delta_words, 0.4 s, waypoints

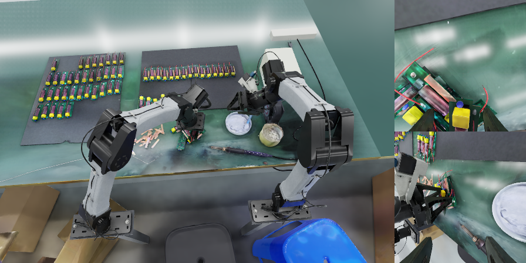R 134 722 493, -68 73 11, 73 65 20, 61. L -21 823 481, 18 95 25, 98 -14 -15, 56. Camera 870, -1 87 48, 100 1 0

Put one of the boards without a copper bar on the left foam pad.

R right 0 close 1 L right 5 up 1 away 7 tipaway 1 tipright 2 close 1
